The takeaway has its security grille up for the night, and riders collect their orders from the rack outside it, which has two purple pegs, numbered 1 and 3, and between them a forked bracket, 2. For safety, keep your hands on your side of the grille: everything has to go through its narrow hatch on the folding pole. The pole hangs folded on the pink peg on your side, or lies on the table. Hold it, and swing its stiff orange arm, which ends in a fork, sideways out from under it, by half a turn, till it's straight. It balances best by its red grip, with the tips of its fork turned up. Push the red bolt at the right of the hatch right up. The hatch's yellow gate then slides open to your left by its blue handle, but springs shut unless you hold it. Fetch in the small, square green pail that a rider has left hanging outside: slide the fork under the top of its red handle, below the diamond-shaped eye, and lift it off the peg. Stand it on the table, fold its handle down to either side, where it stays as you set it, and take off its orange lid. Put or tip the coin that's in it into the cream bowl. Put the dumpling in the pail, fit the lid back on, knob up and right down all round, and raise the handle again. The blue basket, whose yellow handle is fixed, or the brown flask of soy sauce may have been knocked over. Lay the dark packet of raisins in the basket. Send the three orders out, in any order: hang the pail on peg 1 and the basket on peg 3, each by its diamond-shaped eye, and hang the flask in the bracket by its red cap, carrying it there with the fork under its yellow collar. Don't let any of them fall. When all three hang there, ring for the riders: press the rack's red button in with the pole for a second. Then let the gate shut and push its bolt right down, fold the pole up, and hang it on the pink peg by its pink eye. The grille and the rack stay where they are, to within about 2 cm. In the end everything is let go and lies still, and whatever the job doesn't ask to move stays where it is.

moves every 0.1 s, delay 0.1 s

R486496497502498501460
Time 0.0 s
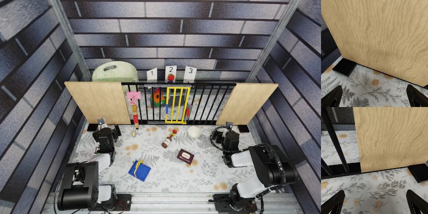C551 R595710376523537590597491479095 L417699373466535587593497537095

R471492494504496501460
R464489492505495502460
R463483492507496502460
R466481493508497503460
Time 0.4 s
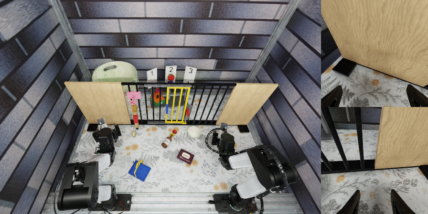C551 R585709374516536592599491487038 L417699373466535587593497537095

R464482493508496503472
R478487495506498503488
R477485495506498503500
R473482495507497504500
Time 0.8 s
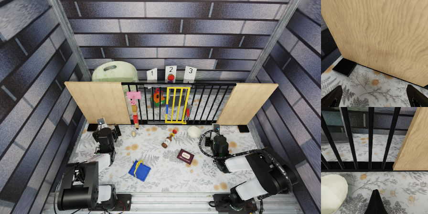C551 R573707372508533594600493495000 L417699373466535587593497537095

R462480494508495504500
R473483496507497504500
R474482498508498504500
R470480499508497504500
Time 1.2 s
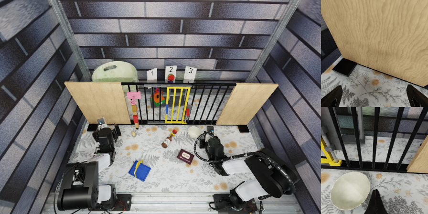C551 R563705369499530595600493503000 L417699373466535587593497537095

R462479498508495505500
R469481501507496505500
R475483501507498505500
R479486501506498504500
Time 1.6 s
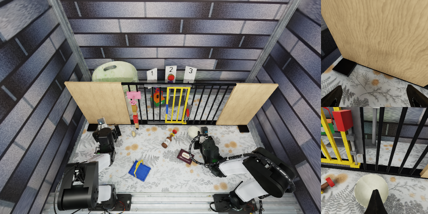C551 R552702367491526596599495510000 L417699373466535587593497537095

R478486501505498504500
R481485502505498504500
R484485503505499504500
R487488502504500504500
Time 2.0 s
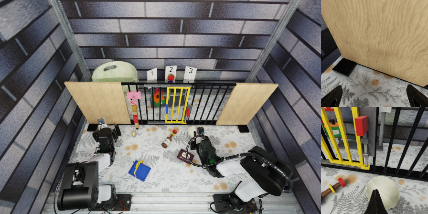C551 R546701366486524596599495515000 L417699373466535587593497537095

R488490502504500503500
R488489502504500503500
R488489502504500504500
R489488503504500504500
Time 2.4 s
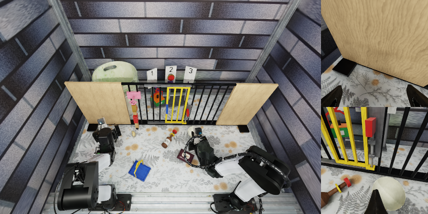C551 R542700366484523596598495517000 L417699373466535587593497537095

R491489503504500504500
R494489504503501503500
R496490504503501503500
R496490504503501503500
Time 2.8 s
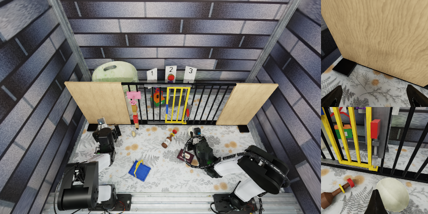C551 R541700365483522596598496519000 L417699373466535587593497537095

R497491503503501503500
R497491503503501503500
R497492503503501503500
R498494502502501502500
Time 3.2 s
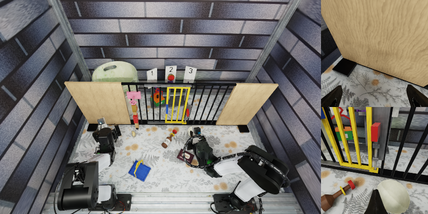C551 R540698366483520596598497518000 L417699373466535587593497537095

R499497501
hold
hold
hold
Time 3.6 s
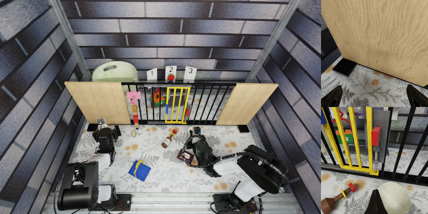C551 R540697366483519597598498517000 L417699373466535587593497537095

R496499513499499499500
R492498526498497498500
R490495537497497498500
R493497540496497497500
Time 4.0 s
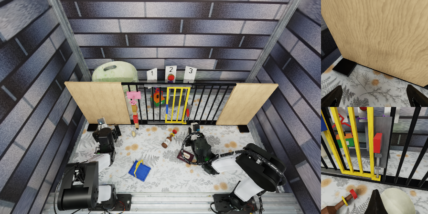C551 R538695371483517597599500517000 L417699373466535587593497537095

R494498538496498496500
R495499535497498496500
R496503525497498495500
R498507513496498495500
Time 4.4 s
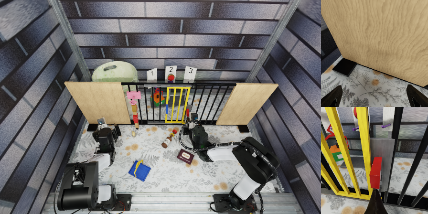C551 R536690385485516597599502515000 L417699373466535587593497537095

R500508504497498495500
R501501502497498496500
R502495501496498495500
R502486501497498496500
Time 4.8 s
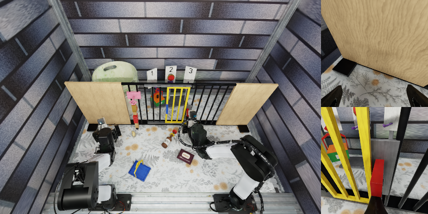C551 R535690386484518597599500516000 L417699373466535587593497537095

R503476500498498497500
R503469501
R502462502502499500500
R502468503503499500500
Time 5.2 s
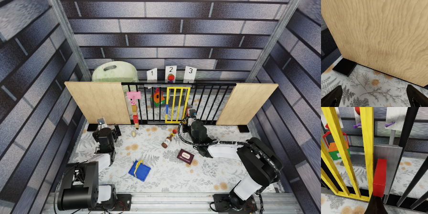C551 R535687386484523596598498517000 L417699373466535587593497537095

R502476503503499500500
R502482503503499500500
R502482503504499501500
R503482502504499501500
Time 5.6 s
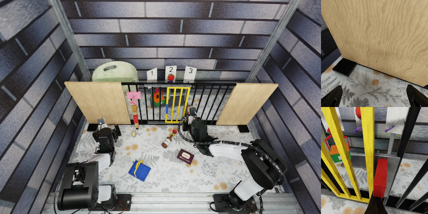C551 R535685386484524596598498517000 L417699373466535587593497537095

R503482502504499501500
R502482502504500501500
R502482503504500502500
R502483503505501502500
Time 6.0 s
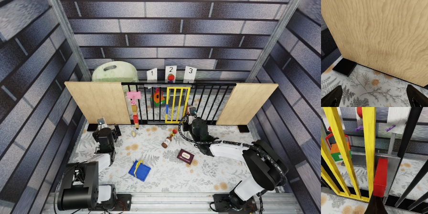C551 R535685386482525595598497519000 L417699373466535587593497537095

R501483504505501503500
R501484504505502503500
R501484504505502503500
R503491498506503504500
R504497492506504504500
R503505480504502503500
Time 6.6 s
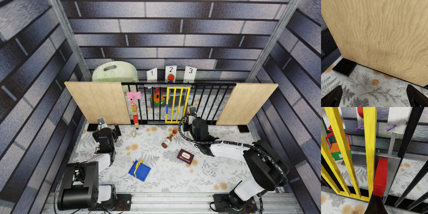C551 R535685386482525595598496519000 L417699373466535587593497537095

R502513470502501502500
R498523458496495498500
R493538450490488493500
R494559441480479485540
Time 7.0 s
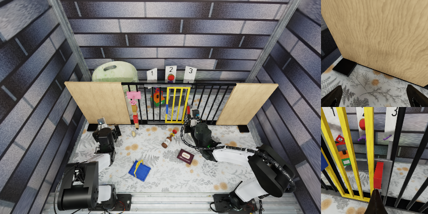C551 R536678379481514597598500519000 L417699373466535587593497537095

R496582435471472477540
R500593431466466472540
R502598427463462470538
R506602425461460468532
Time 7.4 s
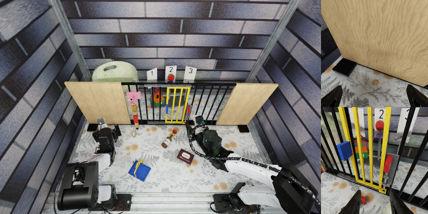C551 R536676365462519591592496539054 L417699373466535587593497537095

R508604421460459468514
R508602422460461469500
R510598424460463471500
R510592427461465474500
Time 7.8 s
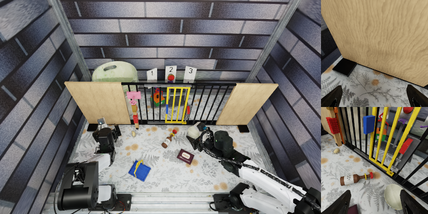C551 R538683353444539573575486565076 L417699373466535587593497537095

R510581429462467476500
R506567439467474482500
R503558448471481487500
R503555456474488490500
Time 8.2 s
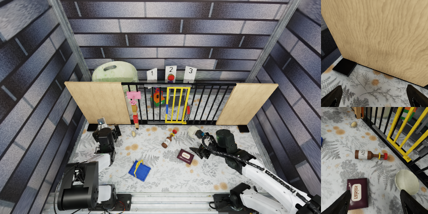C551 R541692343437558551554486583076 L417699373466535587593497537095

R504552461476492491500
R505549465477494492500
R505548466477495492500
R506545469479496493500
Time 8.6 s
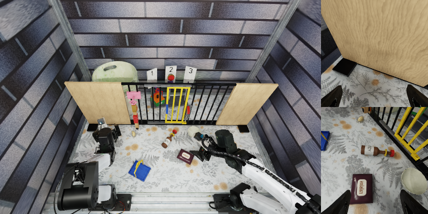C551 R540695340436562546551489585076 L417699373466535587593497537095

R507537473483497493500
R506526479487498495500
R504515486492499496500
R502508491495500498500
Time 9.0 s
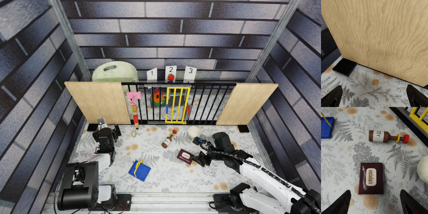C551 R542703335438570536548498587076 L417699373466535587593497537095

R502505495
R501502499
hold
hold
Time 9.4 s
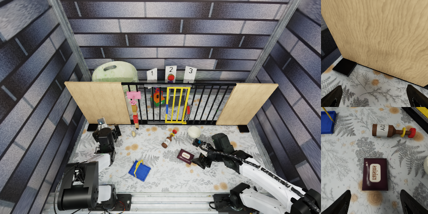C551 R542705333439572533548500588076 L417699373466535587593497537095

hold
hold
hold
hold
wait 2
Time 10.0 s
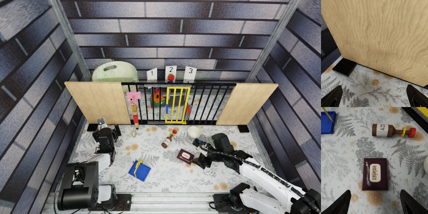C551 R542705333439572533548501588076 L417699373466535587593497537095

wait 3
R495506507504501501500
R490513513506502503500
R488524511504501502500
R490526509502501501500
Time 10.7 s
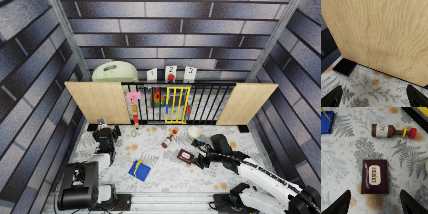C551 R541709333439572534548500588076 L417699373466535587593497537095

R492515508503501502500
R493510508504501502500
R493509507503501502500
R494511505
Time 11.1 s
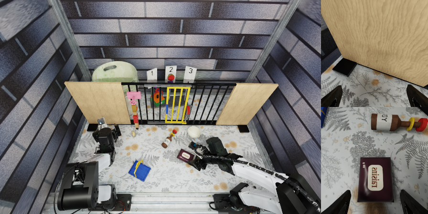C551 R539716334439572534549500587076 L417699373466535587593497537095

R496509504
R497506504
R496505504502500500500
R497507503
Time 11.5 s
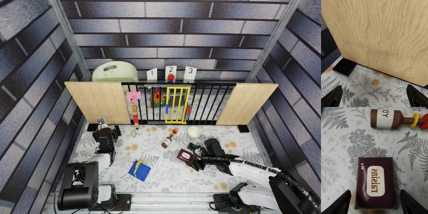C551 R538720335439572534549500587076 L417699373466535587593497537095

R497509502
R498509502
R498508502500500500500
R499504502
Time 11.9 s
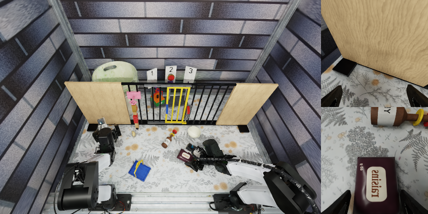C551 R537723335440572533548500587076 L417699373466535587593497537095

R499501502
R499499502501501500495
R500500501500501500495
R500500501500500500490
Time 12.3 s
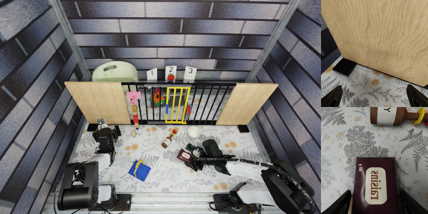C551 R536723335440572534549500587074 L417699373466535587593497538095

R500500501500500500490
R500500500500500500490
R500500500500500500490
R500500500500500500495
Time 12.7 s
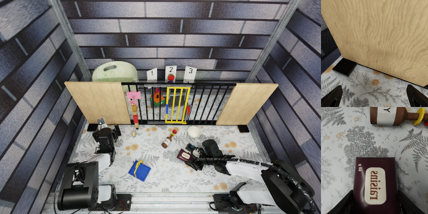C551 R536723335440572534549500587065 L417699373466535587593497538095

R500500500500500500495
R500500500500500500495
R500500500500500500505
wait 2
R503497496497501499500
R506494492494501497500
R499479494494503501500
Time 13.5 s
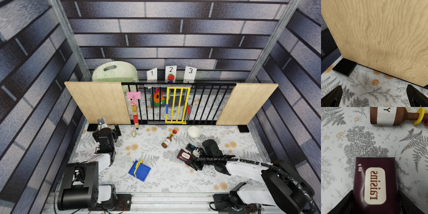C551 R537723335440573533549500587064 L417699373466535587593497538095

R491465499494505505500
R476464497493504509500
R466472490489502510500
R465484484487501509500
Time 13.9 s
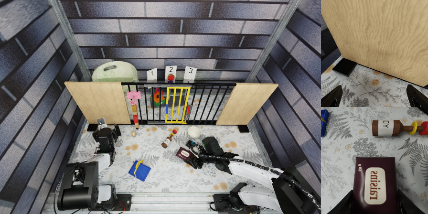C551 R533714334437571532551507586064 L417699373466535587593497538095

R464491481485501509500
R462491481484501509500
R457488481484500511500
R465485489489500511500
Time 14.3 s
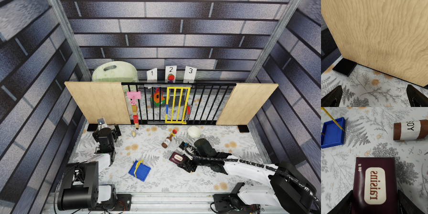C551 R523715327434572520550522584064 L417699373466535587593497538095

R463483490490500512500
R460483487489500512500
R452483483487499513500
R462482489491499512500
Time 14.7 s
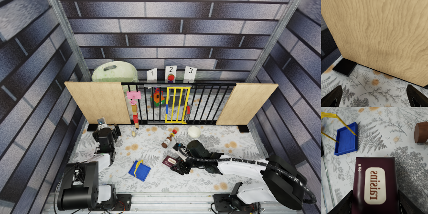C551 R511714320428569510547538580064 L417699373466535587593497538095

R463482489491499512500
R461483487490499512500
R457484483489498512500
R464484487491498510500
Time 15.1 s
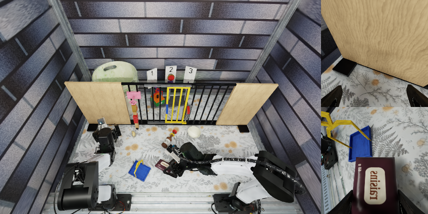C551 R503714316425566503545548576064 L417699373466535587593497538095

R469484490493498509500
R472485492494498508500
R474488491495498508500
R477490491495498507500
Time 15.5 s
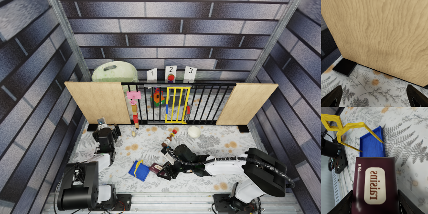C551 R496713312422562497542556572064 L417699373466535587593497538095

R480489493496498506500
R481488494497498506500
R481487495498498506500
R482488495499497506500
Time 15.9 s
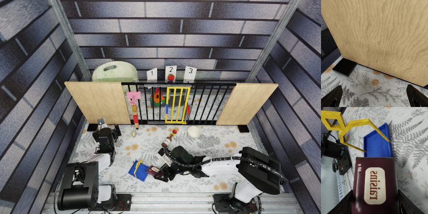C551 R493714310421561494541560569064 L417699373466535587593497538095

R483489495499497505500
R485489496499498505500
R487489497499498505500
R489489499500498505500
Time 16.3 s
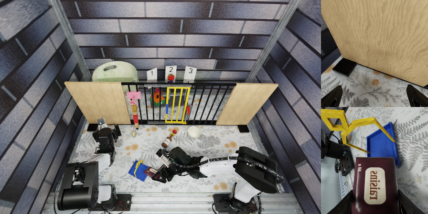C551 R490714308420560492540562568064 L417699373466535587593497538095

R490489500501498505500
R490489500501498504500
R491489500501498504500
R492490500501498504500
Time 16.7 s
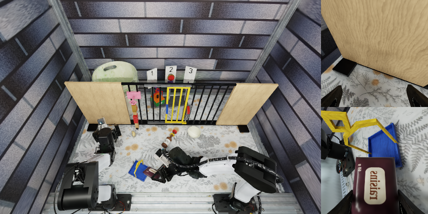C551 R489713308419559491539563568064 L417699373466535587593497538095

R496494499
R498498499
hold
hold
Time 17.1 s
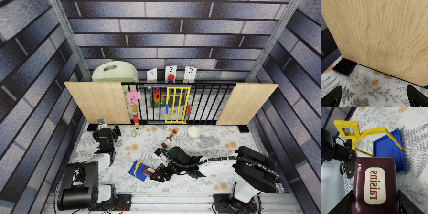C551 R488711308418556491536564568064 L417699373466535587593497538095

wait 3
R496502501500499499490
R492505502500498498490
R489507503500498497490
R489509503500498496490
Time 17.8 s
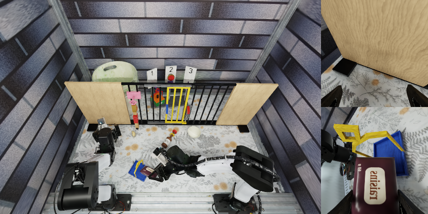C551 R485711309418556490535564569064 L417699373466535587593497538095

R491510503501499495490
R491509504502499495490
R492509505503500494490
R492509508505500494490
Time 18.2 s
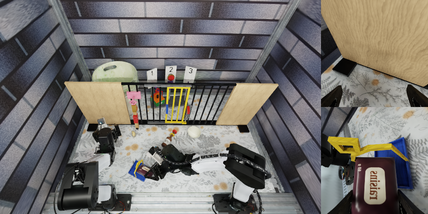C551 R480712310418557489534563570064 L417699373466535587593497538095

R493510511508502493490
R494511515511503493490
R496512513515504492490
R499512512519504492490
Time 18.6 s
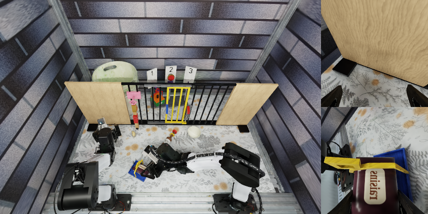C551 R475712313419559493536557574064 L417699373466535587593497538095

R501512509523504491490
R502511510525505491490
R502510512526505491490
R502509514527506491490
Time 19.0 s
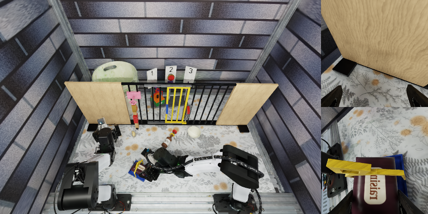C551 R473714313422563506538539584064 L417699373466535587593497538095

R502508514527506492490
R500506514528506492490
R499505511525505494490
R497505508522504495490
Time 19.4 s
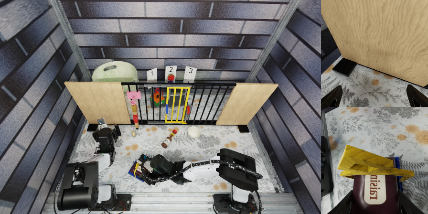C551 R473717313427565522541516590064 L417699373466535587593497538095

R499507509516504496490
R501510509511503497490
R502507511507504498490
R502503510505503499490
